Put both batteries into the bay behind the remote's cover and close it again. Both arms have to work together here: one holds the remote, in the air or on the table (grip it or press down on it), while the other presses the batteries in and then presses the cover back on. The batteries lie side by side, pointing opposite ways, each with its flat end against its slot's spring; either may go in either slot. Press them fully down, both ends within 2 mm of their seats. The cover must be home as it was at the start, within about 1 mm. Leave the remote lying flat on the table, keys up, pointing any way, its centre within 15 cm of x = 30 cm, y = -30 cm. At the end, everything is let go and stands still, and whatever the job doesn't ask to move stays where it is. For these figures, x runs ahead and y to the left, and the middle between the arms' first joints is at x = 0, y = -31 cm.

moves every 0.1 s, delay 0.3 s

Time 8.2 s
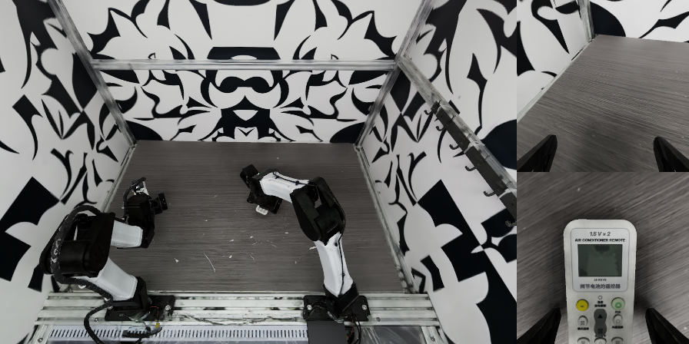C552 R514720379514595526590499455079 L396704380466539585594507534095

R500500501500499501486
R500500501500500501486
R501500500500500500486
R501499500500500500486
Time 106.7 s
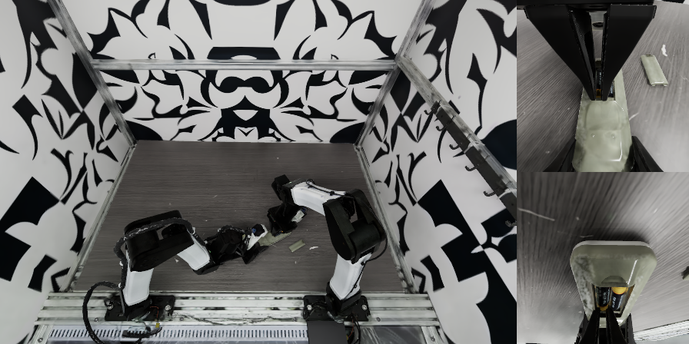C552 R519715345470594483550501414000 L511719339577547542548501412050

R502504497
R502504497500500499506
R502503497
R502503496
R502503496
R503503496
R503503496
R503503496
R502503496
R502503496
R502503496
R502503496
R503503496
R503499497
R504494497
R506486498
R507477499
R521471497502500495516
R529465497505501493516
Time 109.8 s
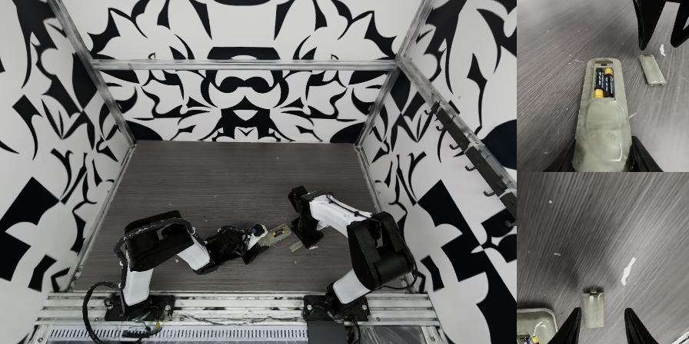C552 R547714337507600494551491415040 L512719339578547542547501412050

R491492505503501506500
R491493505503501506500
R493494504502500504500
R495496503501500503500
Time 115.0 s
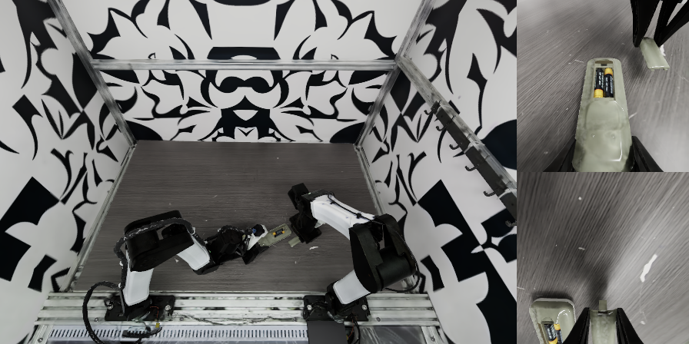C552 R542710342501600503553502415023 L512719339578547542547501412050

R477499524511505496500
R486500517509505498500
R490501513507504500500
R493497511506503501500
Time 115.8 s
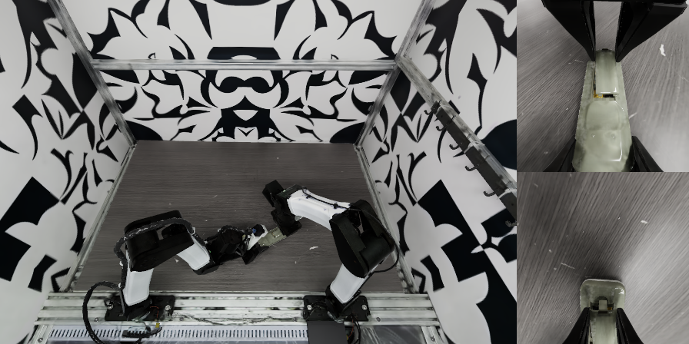C552 R531712350509599513552506415023 L512719339578547542547501412050

R498494504
R498494503
R498494503
R498494503
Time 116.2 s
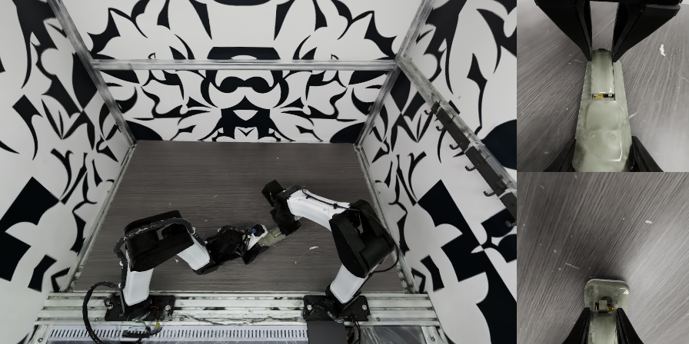C552 R530712350509599514551507414023 L512719339578547542547501412050

R498494503
R498495503
R498495503
R498496502
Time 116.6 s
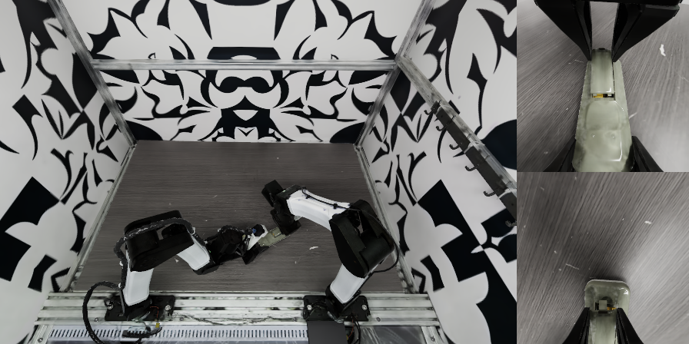C552 R530712351510598515551508414023 L512719339578547542547501412050

R499497501
hold
hold
hold
hold
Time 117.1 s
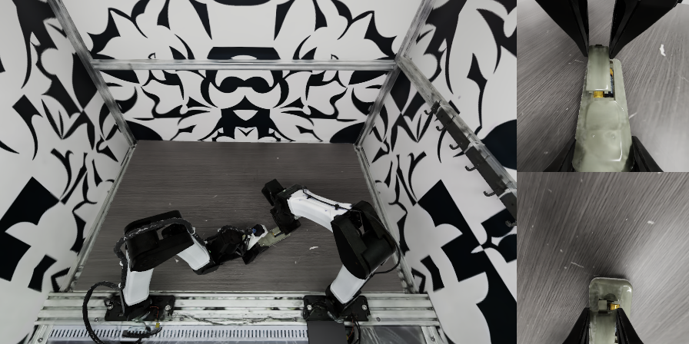C552 R530711351509598516551509414023 L512719339578547542547501412050

R501503499500500499507
R501506499
R502508498
R503510498
R504510496
R504510495
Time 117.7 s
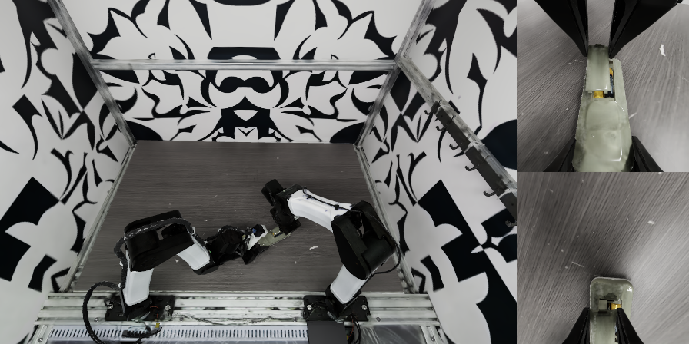C552 R530711352508598517551510414023 L512719339578547542547501412050

R504509495
R504509495
R504509493
R505510490
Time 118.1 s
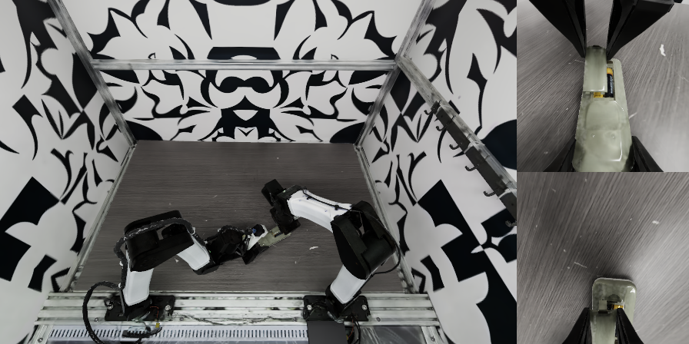C552 R529711352508598518551511415023 L512719339578547542547501412050

R504508491
R503505495
R501504495
R500504495
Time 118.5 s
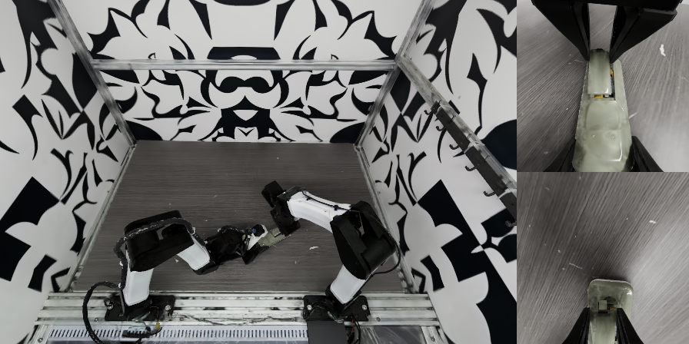C552 R530713350509598517551510414023 L512719339578547542547501412050

R499505494
R499505494
R500505495
R502505496
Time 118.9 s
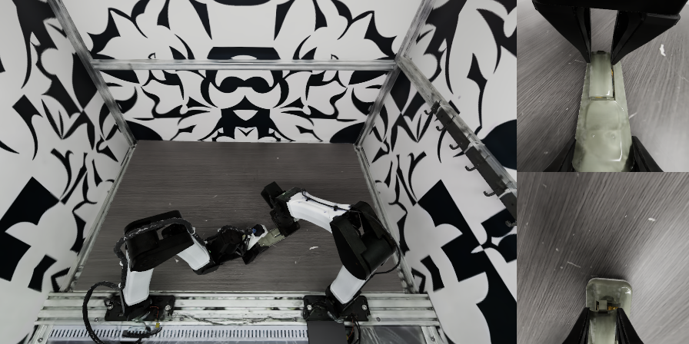C552 R529713350509598517551510415023 L512719339578547542547501412050

R502505496
R502505496
R502505496
R502505496
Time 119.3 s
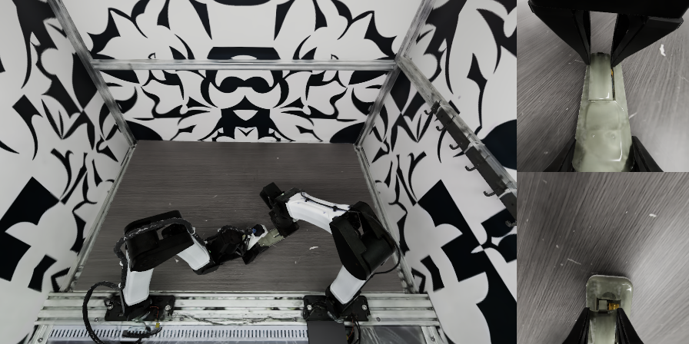C552 R529713350509598517551511414023 L512719339578547542547501412050

R502505496
R502504496
R502504496
R502503496
R502502496
R502502496
R502502497
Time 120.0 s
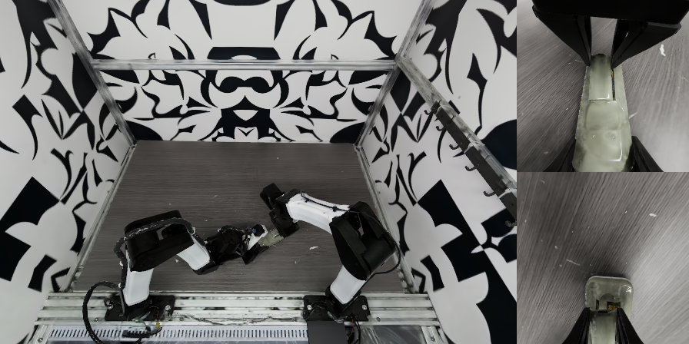C552 R529713350509598518550511414023 L512719339578547542547501412050

R502502497
R501502497
R501502498
R501502498
R501502498
R501502498
R501501498
R501501498
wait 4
R499500500499500501514
R499500500499500501511
R498499502500500501506
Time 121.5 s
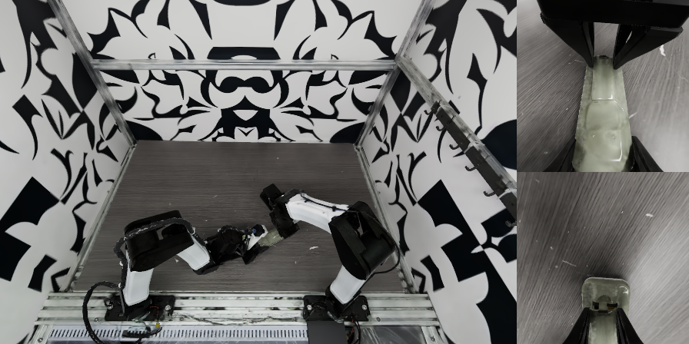C552 R529714349509598517550510414023 L512719339578547542547501412050

R497497505
R497497506502500502500
R497497506502500502500
R497491505
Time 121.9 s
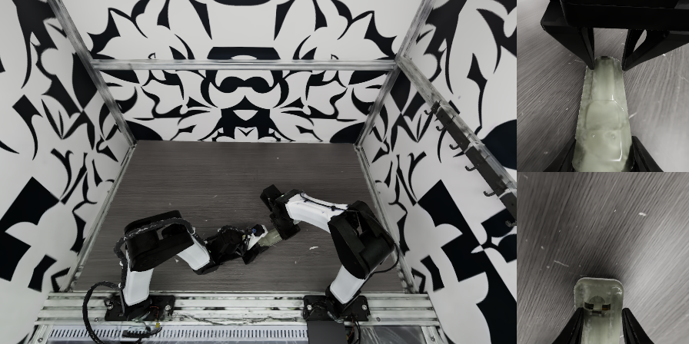C552 R530714348510598514551507414035 L512719339578547542547501412050

R497485504
R496481503499501503500
R495479503497501504500
R494483501493501507500
R495489500490502508500
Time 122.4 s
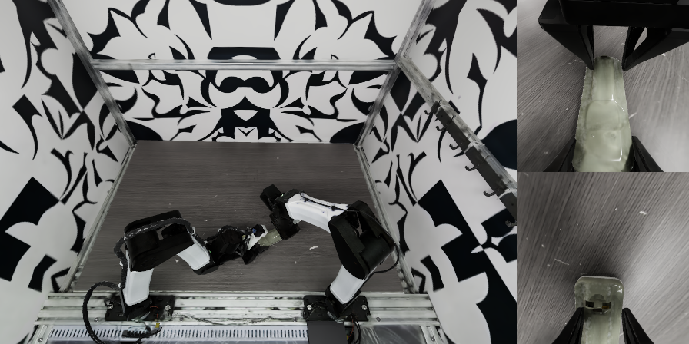C552 R530714348510599513551506414035 L512719339578547542547501412050

R497494498490502507500
R497498497491501506500
R497498498494500504500
R497496501497500502500
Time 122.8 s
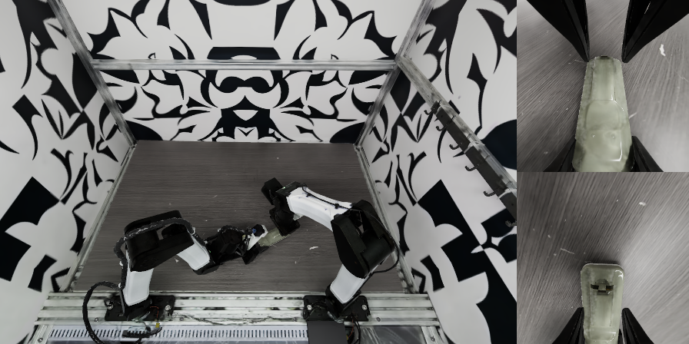C552 R528710348504600506550503414035 L512719339578547542547501412050

R498496504
R499496505
R499496505
R500497505
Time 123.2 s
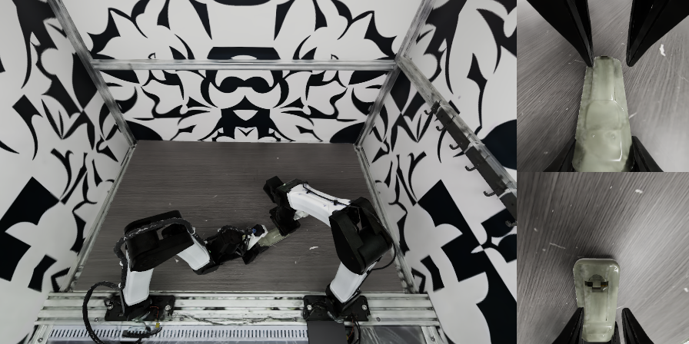C552 R527710346500600499550499414035 L512719339578547542547501412050

R500498504
hold
hold
hold
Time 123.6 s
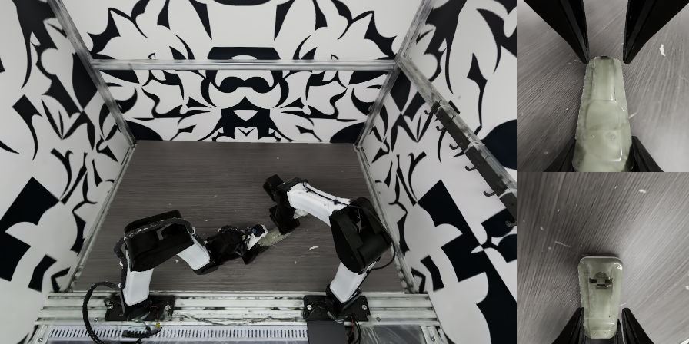C552 R527709347500600499550499413035 L512719339578547542547501412050

R500500501501500500495
R500500501501500500495
R500500500501500500490
R500500500500500500490
R500500500500500500490
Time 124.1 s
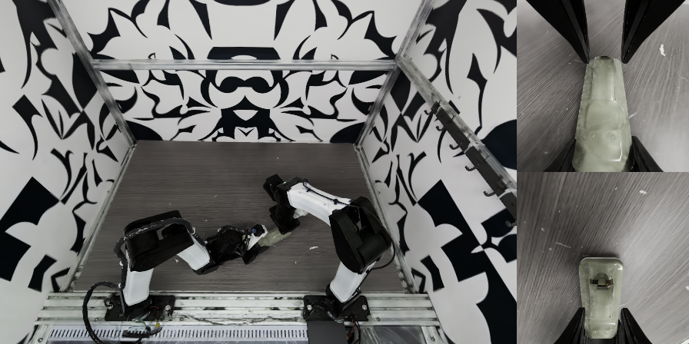C552 R527709347500600499550499413030 L512719339578547542547501412050

R500500500500500500490
R500500500500500500491
R500500500500500500493
hold
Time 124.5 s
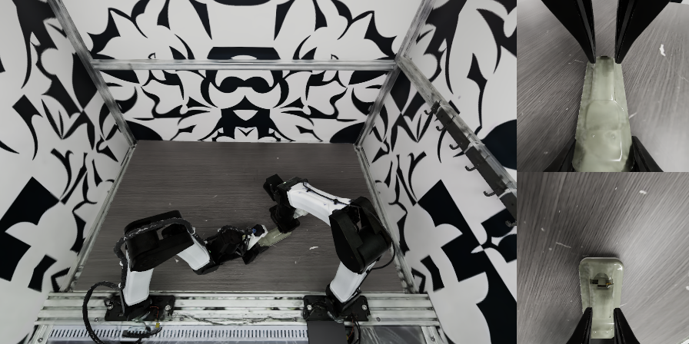C552 R527709347500600499550499413017 L512719339578547542547501412050

hold
hold
hold
hold
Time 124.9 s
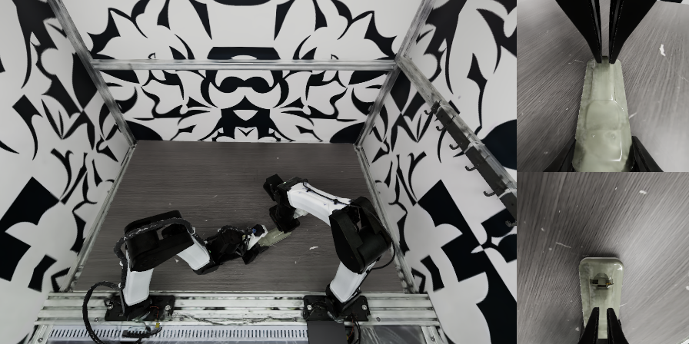C552 R527709347500600499550499413006 L512719339578547542547501412050

R501504501
R501507503500501500500
R502509502
R502511501
R501510499
R501511498
R501510497
R501510496
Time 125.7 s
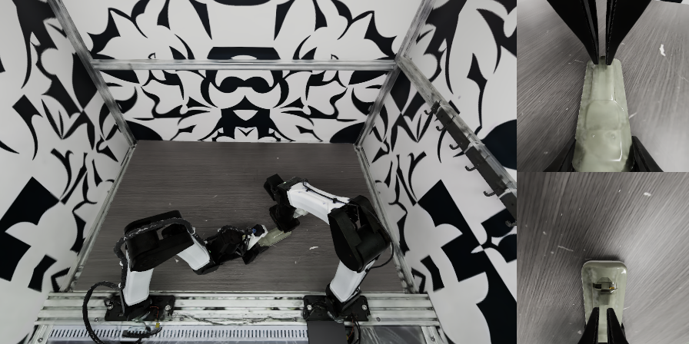C552 R527710348499600500549500413006 L512719339578547542547501412050

R501510495
R501510494
R501510494
R500509494
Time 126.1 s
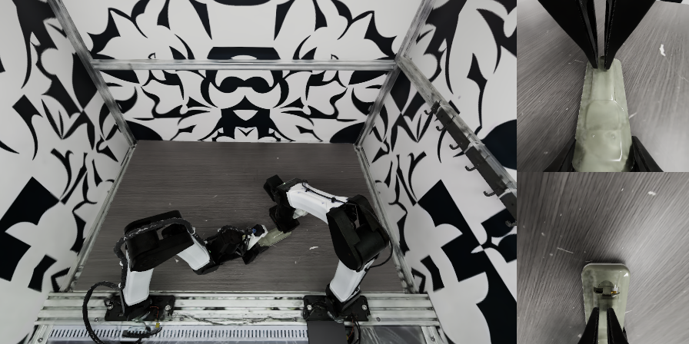C552 R527712348499600500549500413006 L512719339578547542547501412050

R500509494
R500510494
R501509494
R501509494
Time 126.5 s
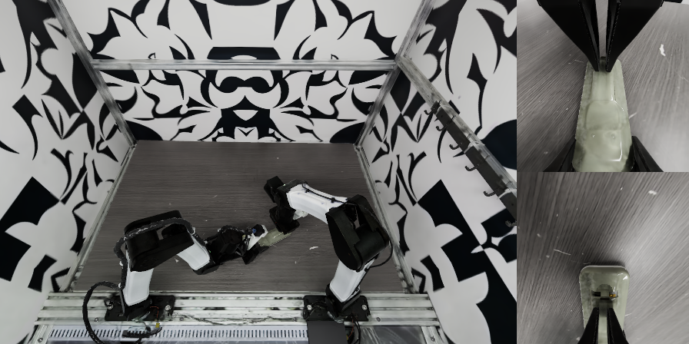C552 R527713348499600500549500413006 L512719339578547542547501412050

R501508494
R501508494
R501508494
R501508494
R501507494
R500505496
